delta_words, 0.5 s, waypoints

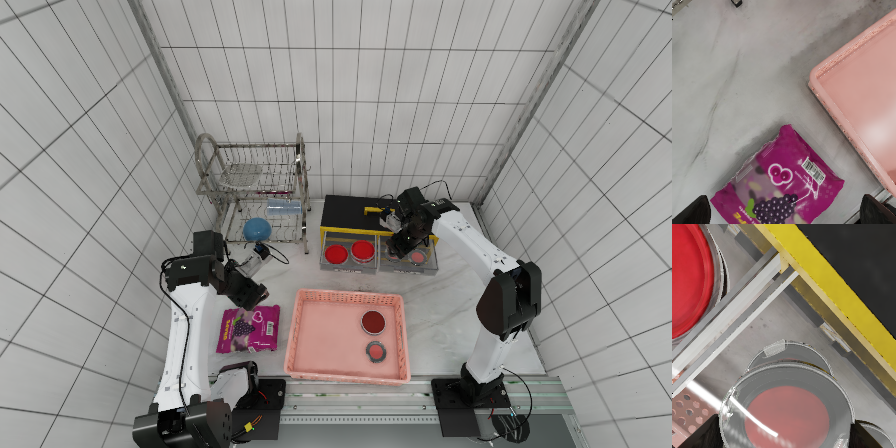R 203 717 501, -18 96 23, 77 -1 64, 61. L -213 664 338, 30 88 36, 77 -1 -64, 86. Camera 886, 0 77 64, 100 0 0

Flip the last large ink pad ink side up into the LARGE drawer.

R down 20 near 1 tipnear 2 tipright 1 open 15 L right 0 close 1
